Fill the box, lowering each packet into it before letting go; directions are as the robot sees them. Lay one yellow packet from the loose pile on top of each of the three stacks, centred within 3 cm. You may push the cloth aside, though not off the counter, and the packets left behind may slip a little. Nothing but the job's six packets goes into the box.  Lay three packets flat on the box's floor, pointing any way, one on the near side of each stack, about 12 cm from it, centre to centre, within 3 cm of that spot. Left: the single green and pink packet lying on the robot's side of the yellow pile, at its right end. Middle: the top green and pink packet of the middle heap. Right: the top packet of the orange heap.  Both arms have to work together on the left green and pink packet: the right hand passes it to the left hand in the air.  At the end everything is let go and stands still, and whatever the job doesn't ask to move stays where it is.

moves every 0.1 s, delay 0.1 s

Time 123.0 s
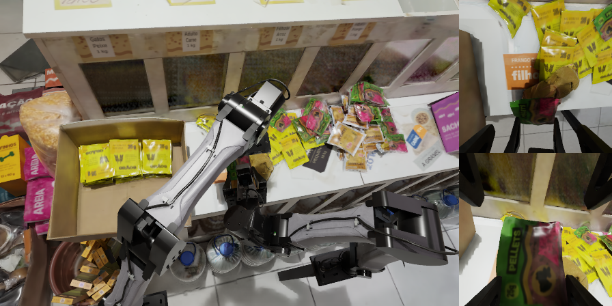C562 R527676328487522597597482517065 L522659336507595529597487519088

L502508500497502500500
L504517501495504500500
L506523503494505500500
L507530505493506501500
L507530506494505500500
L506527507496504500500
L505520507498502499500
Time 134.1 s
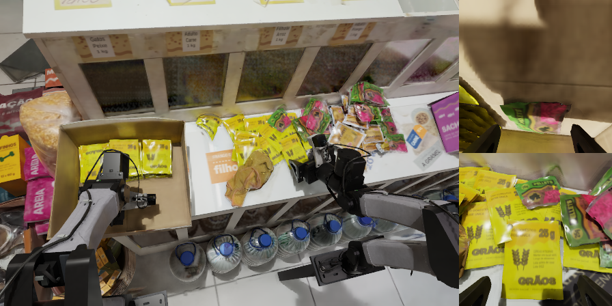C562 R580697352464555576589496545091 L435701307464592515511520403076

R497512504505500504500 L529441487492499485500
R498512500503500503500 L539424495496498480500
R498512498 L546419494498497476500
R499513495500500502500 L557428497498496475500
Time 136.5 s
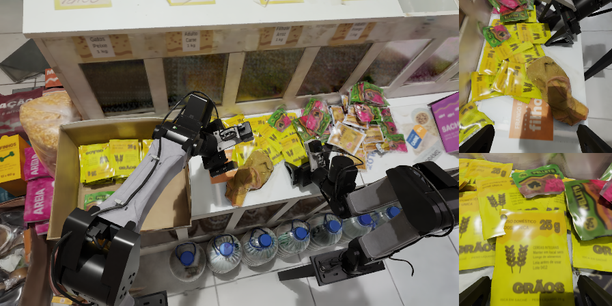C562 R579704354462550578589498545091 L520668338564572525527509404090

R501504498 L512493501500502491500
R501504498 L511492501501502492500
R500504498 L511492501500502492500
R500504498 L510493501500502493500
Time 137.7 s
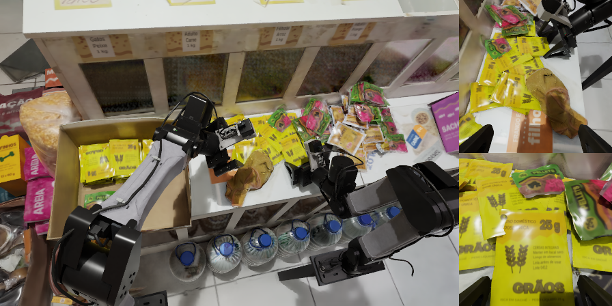C562 R579704354462550578589498545091 L523666339571566525527507404091

R500502499
R501502499
R500502499
R500502499
R500502499
R501502499
hold
R500501499
R500501499499500500495
R500501499499500500495
R500501499499500500493
R500501499499500500493
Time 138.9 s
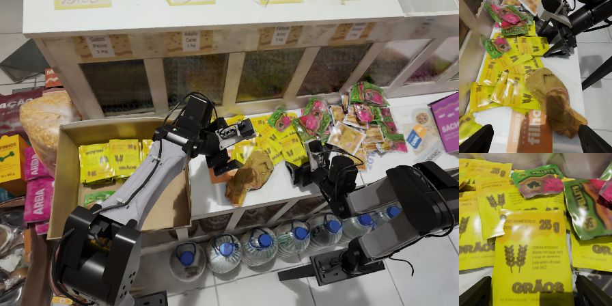C562 R580704354463550578590498545087 L523666339571566525527507404091

R500501499500500500493
R500501499500500500493
R499501499500499500493
R499501499500499499493
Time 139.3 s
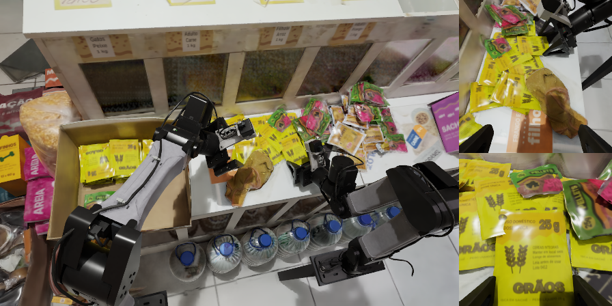C562 R580704354463550578590498544077 L523666339571566525527507404091

R499501499500499499493
R499501499500499499495
R499501499500499499495
R500491496502499501506
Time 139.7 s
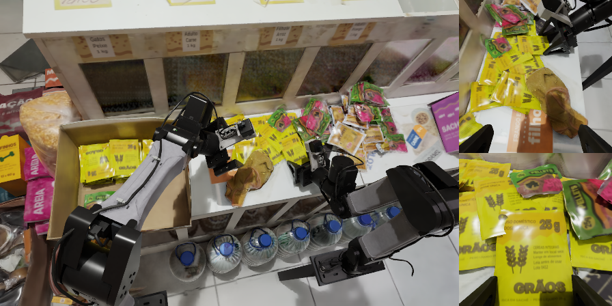C562 R580704354463550578590498544075 L523666339570566525527507404091

R501482493505498503500
R502473492507498504500
R502466496510499505500
R502459505514500505500
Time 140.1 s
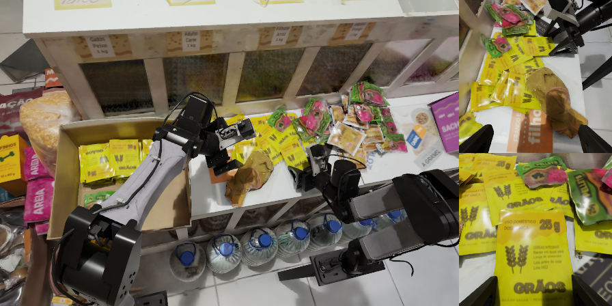C562 R580704349461553575589501545075 L523667339570566525527507404091

R502453512518501504500
R501455517519501503500
R500460518518500503500
R499464518516500502500
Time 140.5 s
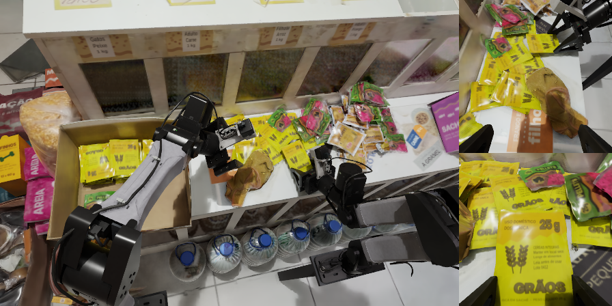C562 R581701346460551576589502545075 L523667339570566525527507404091

R499465518516500502500
R499464518516500502500
R499463519517500502500
R499465519516500502500
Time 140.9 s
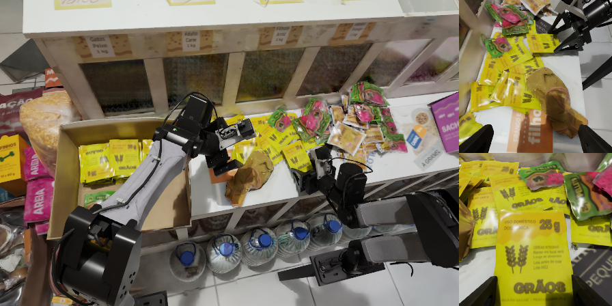C562 R581701346460551576589503545075 L523667339570566525527507404091

R498469517515500501500
R498473515513500501500
R498475514512500501500
R498479512510500501500
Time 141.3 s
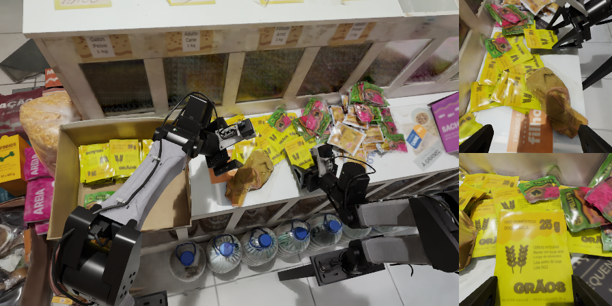C562 R581697348460546579589501545075 L523667339570566525527507404091

R499485509507500500500
R499492505504500500500
R500498502
hold
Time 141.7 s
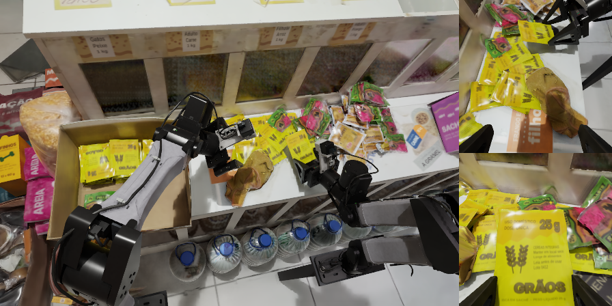C562 R581692351459539582589498545075 L523667339570567525527507404091

R500502499
R500503499
R501504499
R501504499
R500503499
R500503499
R501503499
R501503499
R501503499
R500503499
R490510486493487496500
R480517474488474493500
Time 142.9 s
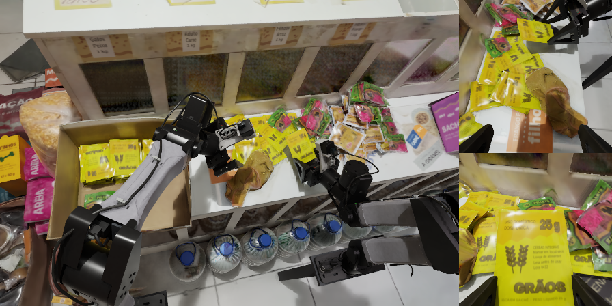C562 R581692351459539582589498546075 L523667339570567525527507404091

R470503468489460491500
R463489466492451492500
R460480467494446492500
R460481465495444491500
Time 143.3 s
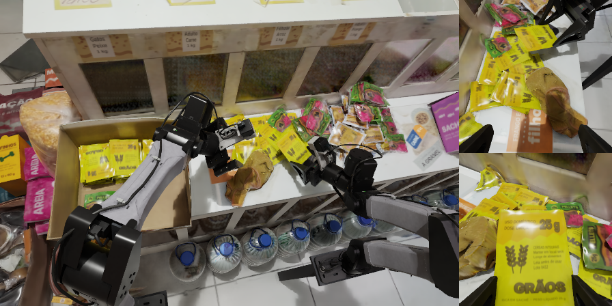C562 R574687349439546565570491571075 L523667339570567525527507404091

R459488463491445490500
R459495462487447489500
R459502465485453489500
R460503466486457490500
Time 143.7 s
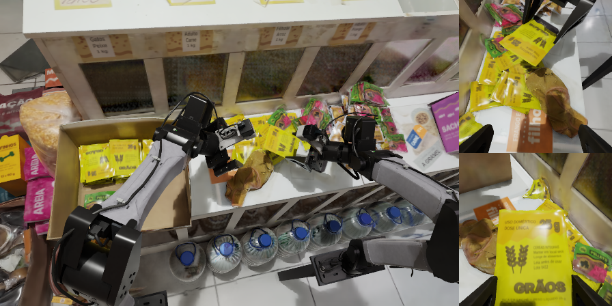C562 R563677350423555532526482595075 L523667339570567525527507404091

R467505469487465492500
R473506473488471494500
R479507475488478496500
R483506477488482497500
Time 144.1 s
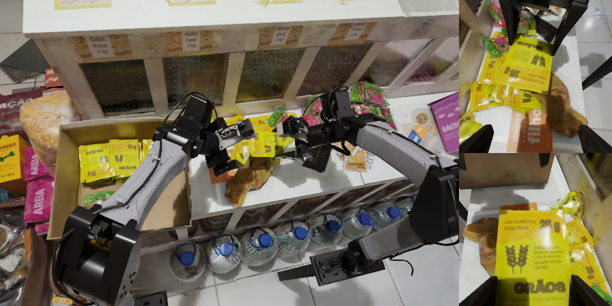C562 R551676350423563506492482598075 L523667339570567525527507404091

R486505478488485498500
R488505479489488498500
R490505481489491499500
R491505482489492499500
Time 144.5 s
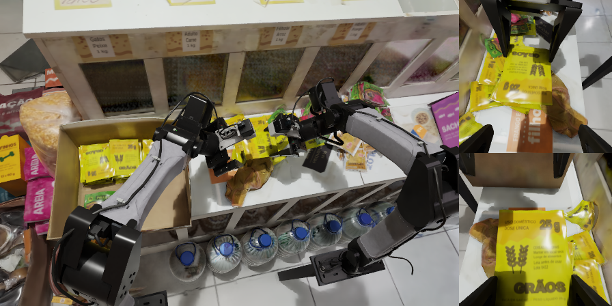C562 R547675350425566496479483596075 L523667339570567525527507404091

R494505484490494500500
R497506483490496500500
R498506481489497500500
R498506481489497500500
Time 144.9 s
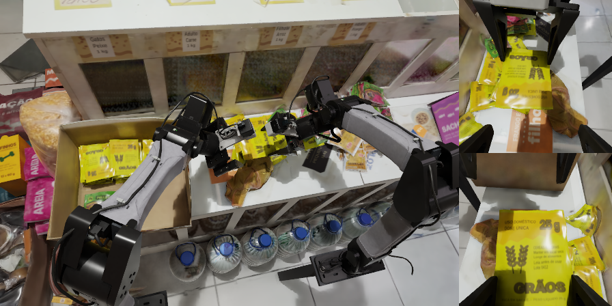C562 R545675350426566493476483595075 L523667339570567525527507404091

R498506482489498500500
R498506482489498500500
R498505484490498500500
R499503487492499501500
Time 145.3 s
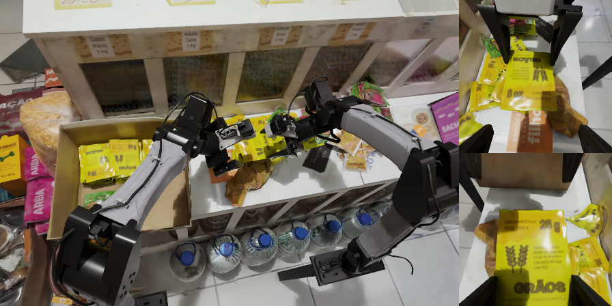C562 R545676348426567490475486596075 L523667339570567525527507404091

R500500492495499501500
R500499496
R500500498
hold
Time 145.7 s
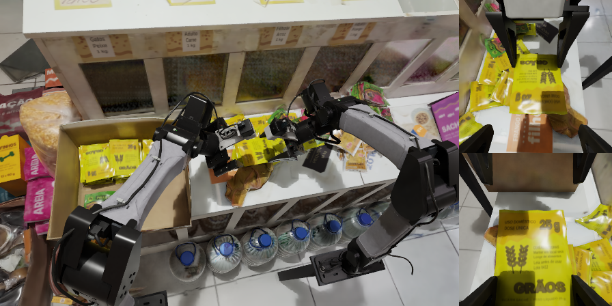C562 R545677346426566485474492596075 L523667339570567525527507404091

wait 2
L507502505502499497500
L515505510504498494500
L519511510504498494500
L522514509504498494500
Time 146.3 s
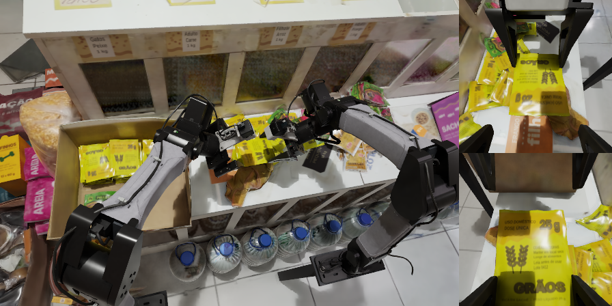C562 R545677345426565485473492596075 L524669339571566525528506404091

L520511508503499496500
L517508509503499497500
L513503511504499497500
L511501510504499498500
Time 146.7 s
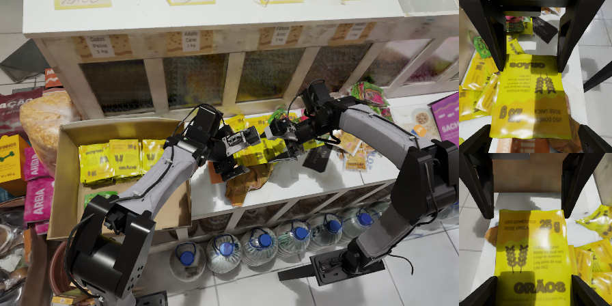C562 R545677345426565485473492596075 L529675339572565524528504404091

L510500509504499498500
L510500507503499498500
L508498507503499498500
L506496507503499498500
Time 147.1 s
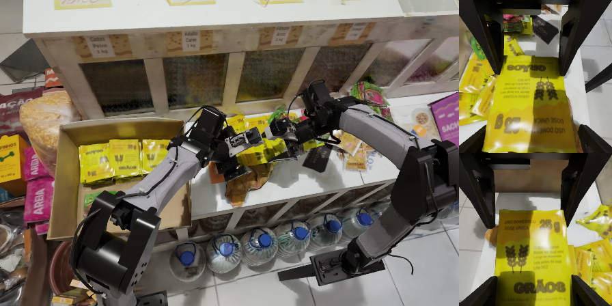C562 R545677345426565485473492596075 L531677340572565524528504404091

L505495507503499498500
L504495507504499499500
L504495507504499499500
L505495507504499498500
L504495506503499498500
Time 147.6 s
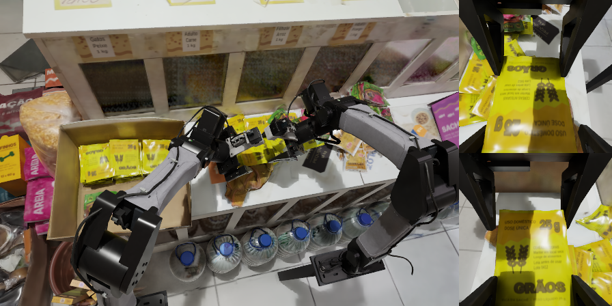C562 R545677345426565485473492596075 L531677340572564525528505404091

L503496505
L501498503
hold
hold
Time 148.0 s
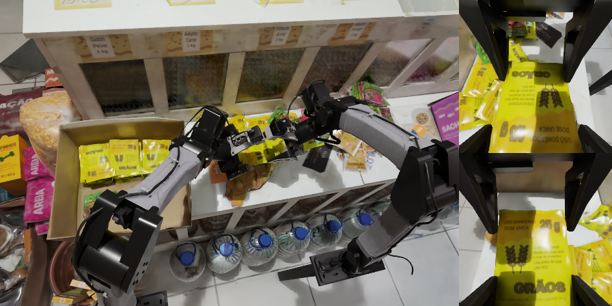C562 R545677345426565485473492596075 L532676341573563527529507405091

L500499500500500500495
L500500499500501500495
L500500500500500500493
L500500499500500500493
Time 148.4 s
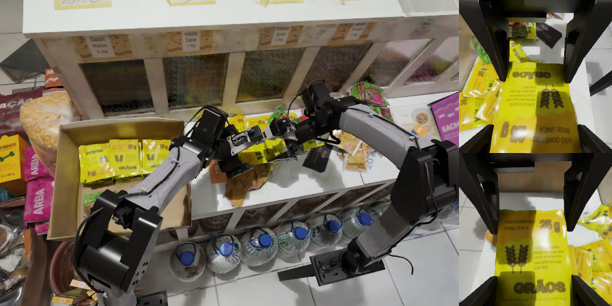C562 R545677345426565485473492596075 L532676342573563527529507405086

L500500499500501500493
L500500500500501500493
L500500500500500500493
L500500499500501500493
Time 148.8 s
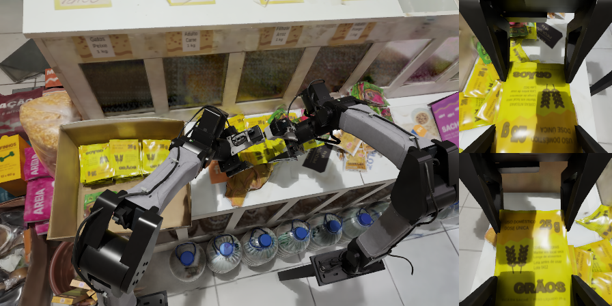C562 R545677345426565485473492596075 L532676342573563527529507405077

L500500499500501500493
L500500499500501500495
L500499499499501500506
hold
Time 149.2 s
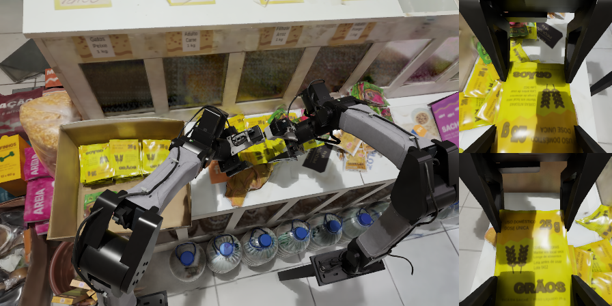C562 R545677345426565485473492596075 L532676342573563527529507405075

hold
hold
hold
hold
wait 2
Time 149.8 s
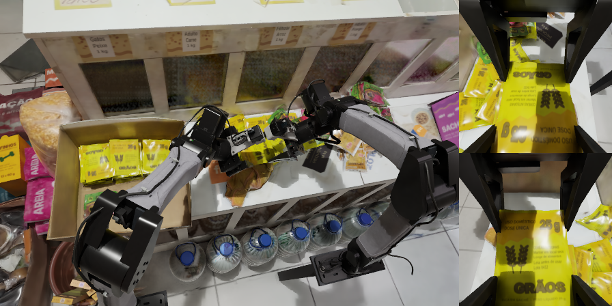C562 R545677346426565485473492596075 L532676342573563527529507405075

hold
L501500498
L501500498
hold
R500500500500500500517
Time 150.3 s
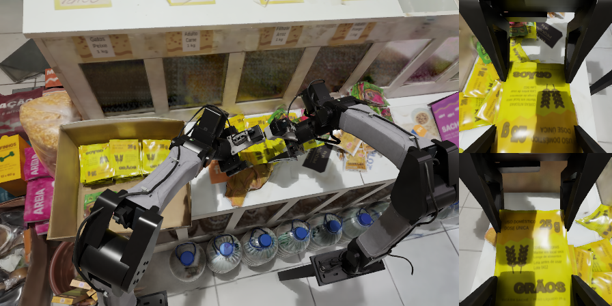C562 R545677346426565485474492596075 L532676342573563527529507405075

R500500500500500500517
R500500499500500500511
L500499502
L499499503
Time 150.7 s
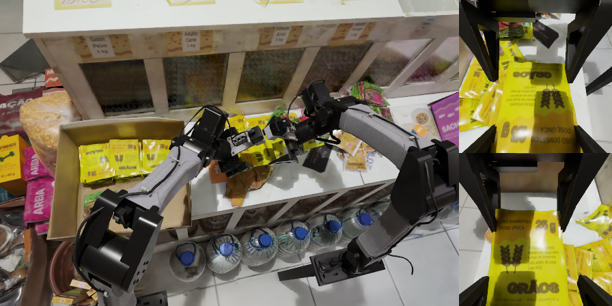C562 R545677346426565485474492596091 L533676341574563524528505404075

L499500503
L499500504
L499500503
R509490498498500499500 L484498501499494504500
R518480497496500499500 L469496499497489507500
R523473511497510501500 L451482490497471515500
R527468527497521502500 L434466483499453522500
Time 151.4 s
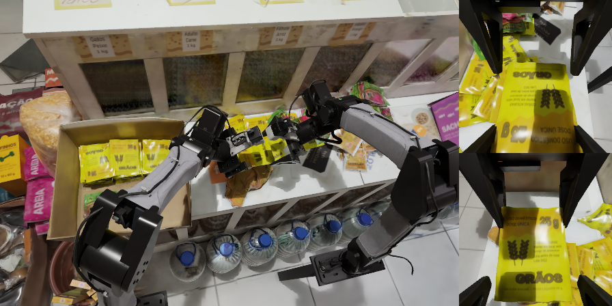C562 R547676346426566484474494596091 L530677341570566527531505405075

R530472533495537505500 L436446475503447521500
R531473537494550507500 L444437473508448518500
R534481535492557507500 L443455472507457506500
R536486539491561507500 L434473474506463496500
